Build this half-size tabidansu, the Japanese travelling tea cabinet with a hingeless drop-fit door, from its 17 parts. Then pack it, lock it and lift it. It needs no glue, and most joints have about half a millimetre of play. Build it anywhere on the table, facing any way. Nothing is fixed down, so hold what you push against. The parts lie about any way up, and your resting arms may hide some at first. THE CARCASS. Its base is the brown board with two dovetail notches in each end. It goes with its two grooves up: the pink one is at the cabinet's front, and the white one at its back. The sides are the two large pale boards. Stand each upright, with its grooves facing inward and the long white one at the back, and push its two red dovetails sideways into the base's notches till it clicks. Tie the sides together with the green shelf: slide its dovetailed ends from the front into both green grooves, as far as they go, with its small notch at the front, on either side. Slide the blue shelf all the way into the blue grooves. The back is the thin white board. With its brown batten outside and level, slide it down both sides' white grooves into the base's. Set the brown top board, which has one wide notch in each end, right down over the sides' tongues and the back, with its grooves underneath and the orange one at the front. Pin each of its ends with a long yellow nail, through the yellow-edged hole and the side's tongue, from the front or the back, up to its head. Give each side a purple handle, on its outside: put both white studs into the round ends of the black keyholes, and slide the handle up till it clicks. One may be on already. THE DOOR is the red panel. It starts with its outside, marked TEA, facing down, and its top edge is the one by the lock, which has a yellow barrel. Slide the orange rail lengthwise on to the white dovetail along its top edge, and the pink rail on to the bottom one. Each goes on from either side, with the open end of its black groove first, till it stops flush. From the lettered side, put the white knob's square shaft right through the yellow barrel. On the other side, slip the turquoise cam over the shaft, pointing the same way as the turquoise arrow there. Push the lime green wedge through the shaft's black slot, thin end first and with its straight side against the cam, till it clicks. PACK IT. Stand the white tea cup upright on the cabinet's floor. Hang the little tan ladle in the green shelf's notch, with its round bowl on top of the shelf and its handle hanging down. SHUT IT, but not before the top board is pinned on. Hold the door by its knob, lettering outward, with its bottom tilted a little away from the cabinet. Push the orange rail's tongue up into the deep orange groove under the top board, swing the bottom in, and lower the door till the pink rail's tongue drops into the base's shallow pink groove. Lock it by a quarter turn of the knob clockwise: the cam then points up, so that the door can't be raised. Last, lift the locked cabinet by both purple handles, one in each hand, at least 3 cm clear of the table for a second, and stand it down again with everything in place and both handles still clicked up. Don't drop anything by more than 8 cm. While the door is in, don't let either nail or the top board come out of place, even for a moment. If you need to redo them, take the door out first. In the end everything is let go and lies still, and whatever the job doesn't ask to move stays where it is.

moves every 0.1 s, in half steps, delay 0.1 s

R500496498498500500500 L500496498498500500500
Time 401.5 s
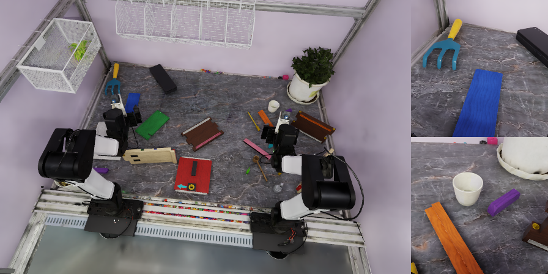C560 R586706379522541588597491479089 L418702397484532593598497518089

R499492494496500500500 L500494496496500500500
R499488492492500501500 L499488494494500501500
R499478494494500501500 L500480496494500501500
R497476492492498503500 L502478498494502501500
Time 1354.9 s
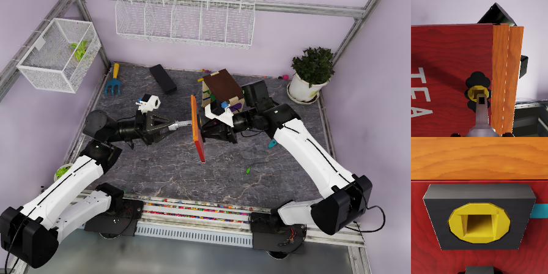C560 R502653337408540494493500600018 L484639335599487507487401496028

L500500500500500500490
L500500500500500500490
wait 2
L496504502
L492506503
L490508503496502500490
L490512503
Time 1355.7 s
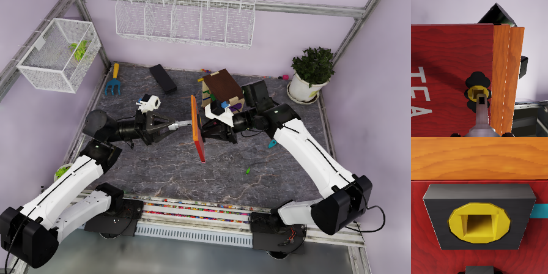C560 R502653337408540494493500600018 L484639335599487507487401498028

L494510501
L500512498
L502512498
L504512498
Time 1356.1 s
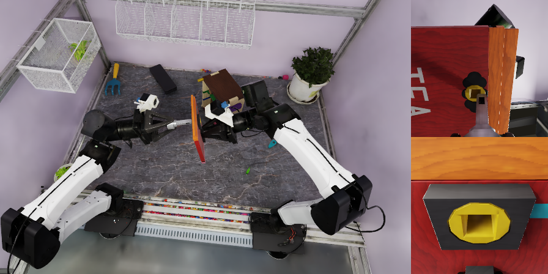C560 R502653337408540494493500600018 L483638335599486507486401497028

L506512497
L506512499
L504512500
L504510500
L502510500
L502510500
L502510502
L502510502
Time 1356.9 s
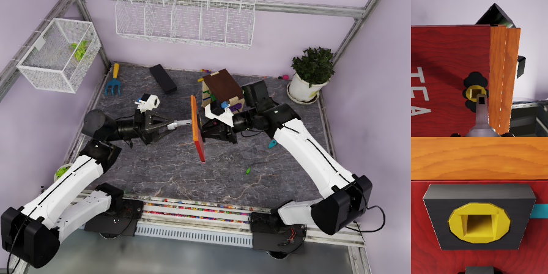C560 R502653337408540494493500600018 L483639335599486506486401497028

L502508502
L500506500
hold
hold
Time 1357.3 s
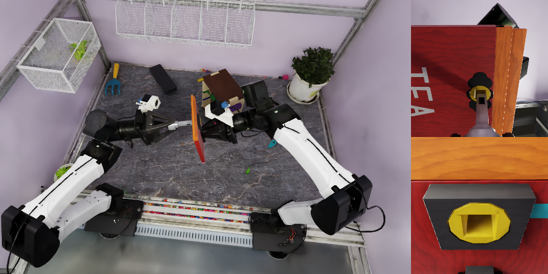C560 R502653337408540494493500600018 L484640335599487506487401498028

hold
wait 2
L502502502498498498490
L504504504
L507504505502496498490
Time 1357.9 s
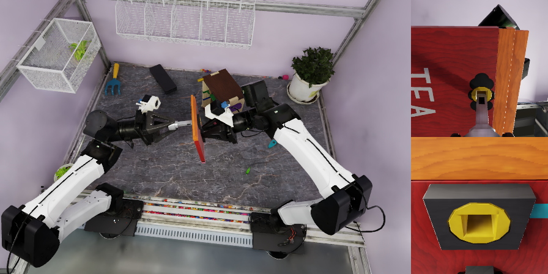C560 R502653337408540494493500600018 L484640336599486507487401499028

L505502506508496499490
L502498504506496499490
L502496504
L502496502498500500490
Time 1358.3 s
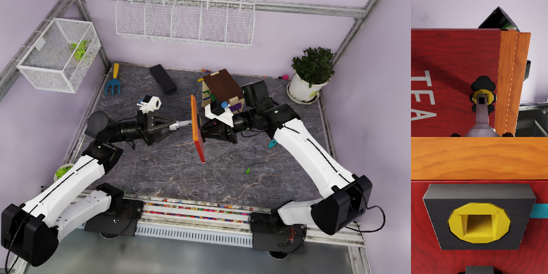C560 R502653337408540494493500600018 L484640336599486508486401499028

L502494500494500501490
L502496498492502499490
L504498498490502499490
L504502500494500501490
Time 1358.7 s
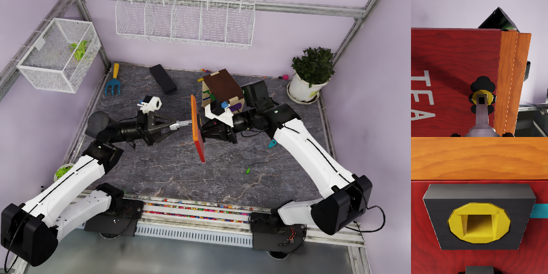C560 R502653337408540494493500600018 L485640336599485508485401501028

L504502498502500502490
L504500500508498501490
L506500501512498503490
L506498503510498503490
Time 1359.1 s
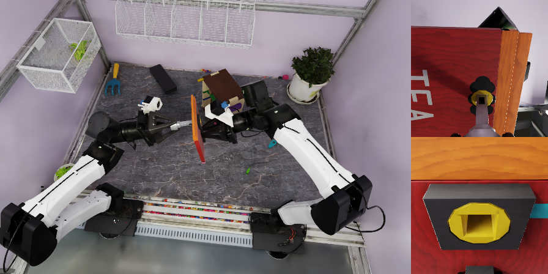C560 R502653337408540494493500600018 L485640336599485508485401500028

L507496505508498503490
L507496505500500502490
L509496505494502501490
L509498505490502501490
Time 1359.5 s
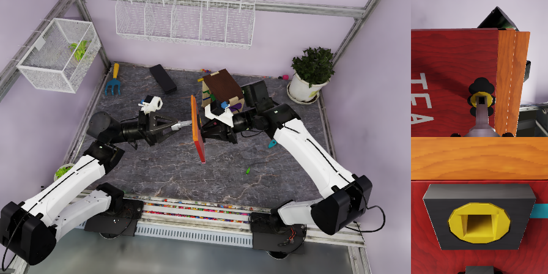C560 R502653337409540494494500600018 L486640336599485508485401498028

R500496500 L508496503488502501490
R500494500 L508494501494502501490
R500494500 L506492501502500502490
R500494500 L504492502
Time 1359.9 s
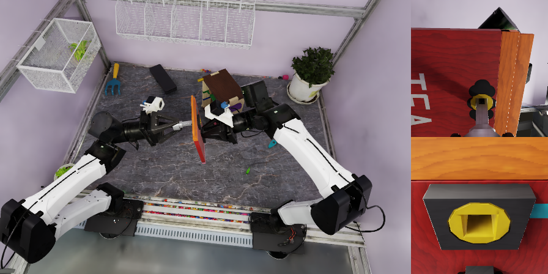C560 R503653337409541494494501600018 L487641336599485508485401501028

R500494500 L504492500
R500494500 L502492500
R500494500 L502492502
R500494500 L502494502
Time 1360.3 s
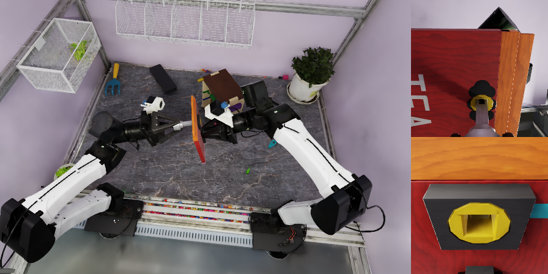C560 R503653337409541494494501600018 L487641336598485508485401500028

R500494500 L502494502
R500494500 L500494500
R498494498 L500494500
R498496498 L500496500
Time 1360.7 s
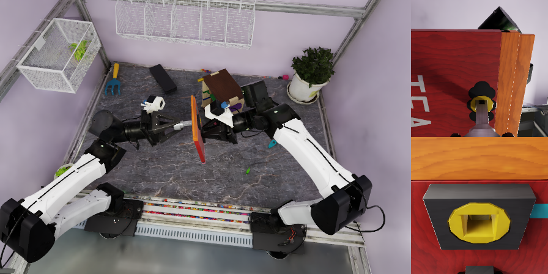C560 R502653337409540494493501600018 L487640336599486508486401500028

hold
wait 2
L506498501
L510498503
L516498502
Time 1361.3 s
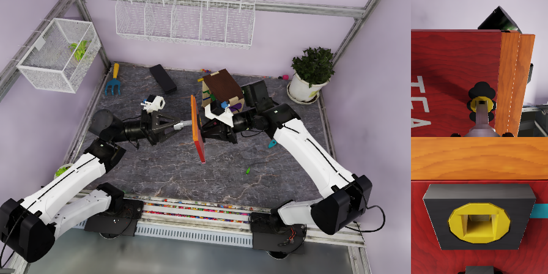C560 R502653337408540494493500600018 L488640336599486508486401499028

L517498504
L519498504
L519500504
L519500504
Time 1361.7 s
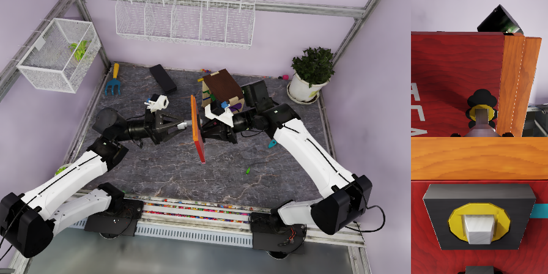C560 R502653337408540493493500600018 L491639336599486507486401499028

L517502506
L517504506
L519504506
L519504506
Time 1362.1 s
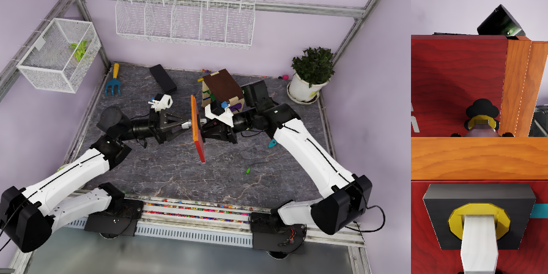C560 R502653337408540494493500600018 L494639336599486507486401499028

L519504506
L513504507
L509506505
L506506501
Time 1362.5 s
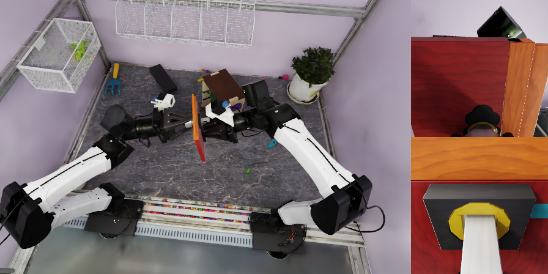C560 R503653337408540494494500600018 L495638337599486508486401499028

R498500496 L506506501
R498500496 L506506501
R498500496 L506506501
R498500496 L506506501
R498500496 L506506501
R498500496500498500530 L506506501
R498500496500498500530 L506506501
R498500496500498500525 L504504502
R500506496 L500494498
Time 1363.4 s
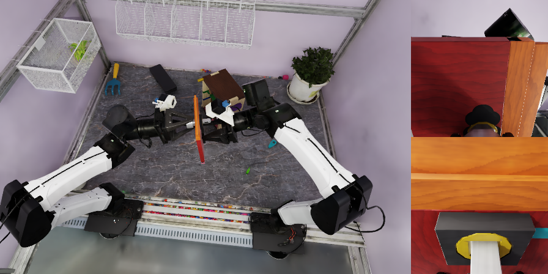C560 R503652337408539494494499600046 L496640338599488508488401501028

R500506496 L500492498
R500506496 L500492498
R500506496 L500492498
R500506498 L500492498
R500506496 L500492498
R500506496 L500492498
R500506496 L500492498
R500506498 L500492498
R500506496 L500492498
R500506496 L500492498
R502504498 L500492498
R504502500500500500500 L500492498
R504502500 L500492498
R504502500 L498492498
R504502500 L498492498
L498492498
R504502500 L498492498
L498492498
L498492498
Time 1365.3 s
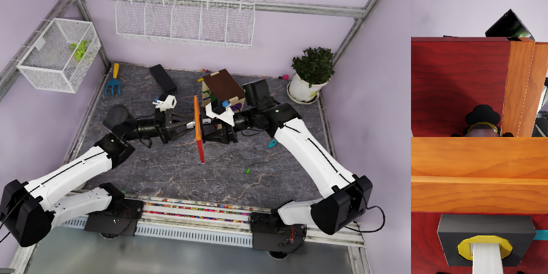C560 R503652337408539495493498600047 L496640338599488508488401501028

L498492498
L498494498
L498494498
R502504500 L498494498
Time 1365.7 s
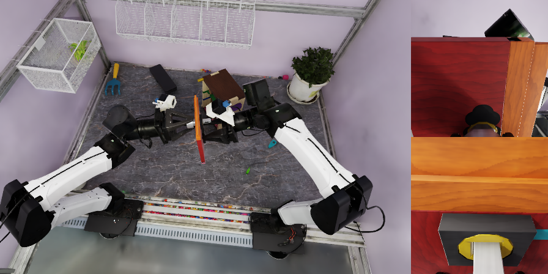C560 R503652337408539494493498600047 L496640338599488508487401501028

R502504500 L498496498
R502504500 L498496498
R502504500 L500496498
R502504500
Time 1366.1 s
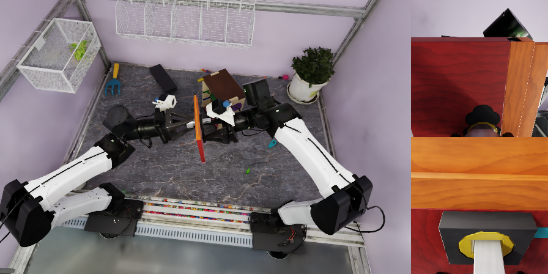C560 R503651337408538494493498600047 L496640338599487508487401501028

R502504500
R502504500
R502504500
R500504502
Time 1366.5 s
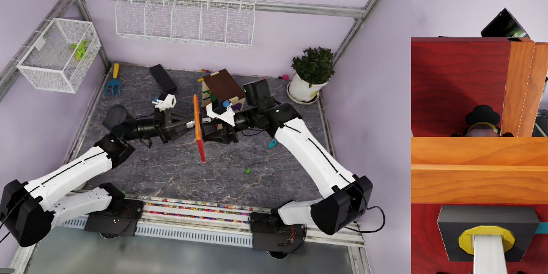C560 R503651337408539494493499600047 L496639337599486508486401500028

R500504502
L500504500
L500504500
L500504500
L500504500
L500504500
L500504500
L500504500
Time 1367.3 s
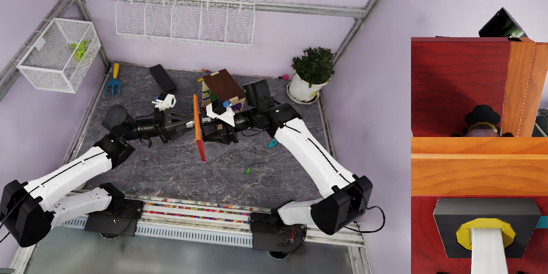C560 R503652337408539494493499600047 L496639337599486508486401499028

L500504500
L500506500
R510496497498498500500 L500504500
R517494494498496500500 L500504500
R525492489496494502500 L500504500
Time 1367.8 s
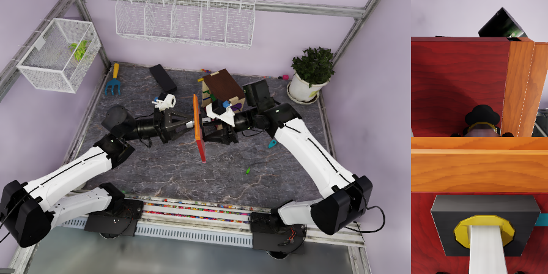C560 R503652337408540494493500600047 L496639337599486508486401500028

R528484485496490504500
R535480490494494505500
R540480496492496503500
R545498507481508496500
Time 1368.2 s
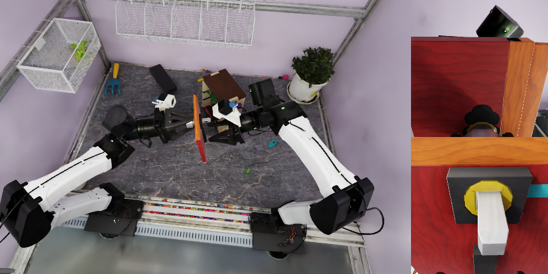C560 R509652337409541494494501600047 L496639337599487508486401500028

R546516517473518491500
R549532521464526488500
R551540524462532486500
R553548524458538485491
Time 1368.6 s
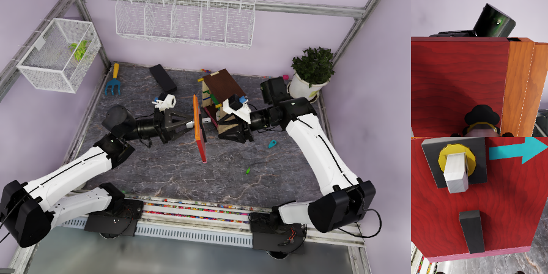C560 R517653340410543499504510599047 L496639337599487508486401500028

R553554522458540483491
R555550520458540483495
R554544518462542482500
R556542518462542484500
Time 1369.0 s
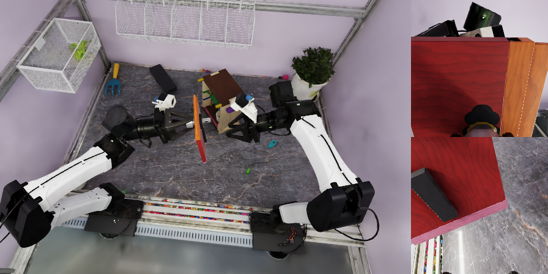C560 R525661344415552508526528593038 L496639337599487508486401500028

R556544518462542482500
R557544520462544482500
R557548520462544482500
R556550518460544482500
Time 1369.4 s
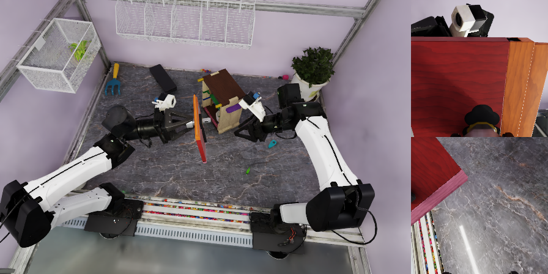C560 R534667348422561517547539579038 L496639337599487508486401500028

R559550520460544482500
R559550520460544484500
R559556520458544485500
R557556520458544485500
